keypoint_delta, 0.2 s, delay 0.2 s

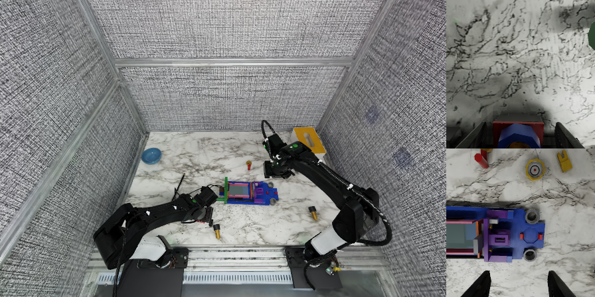R 216 716 441, 0 96 26, 100 0 0, 53. L -106 874 320, 5 96 26, 98 0 -18, 61. Camera 897, -1 77 64, 100 1 0

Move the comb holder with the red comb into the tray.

R500500500496500500505500500 L499502501501503496493501499
